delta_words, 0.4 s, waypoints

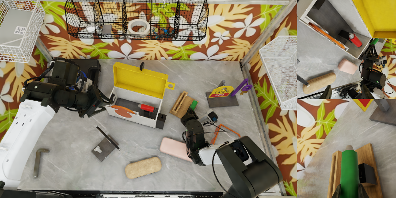R 215 777 332, 13 35 93, 59 73 -36, 24. L -151 595 278, 59 78 22, 68 -62 39, 38. Camera 834, 1 89 46, 100 -1 0

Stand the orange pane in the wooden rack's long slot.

R left 1 up 18 near 12 tipaway 0 open 14 L left 34 down 13 away 22 tipaway 6 cw 1 tipleft 11 close 1
